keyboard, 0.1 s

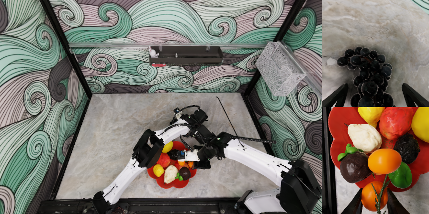R 152 783 305, -35 94 -1, -3 0 100, 39. L 134 844 570, -11 77 62, 84 -26 47, 91. Camera 883, 0 76 64, 100 0 0

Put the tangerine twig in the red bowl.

R> a1 f3 x39
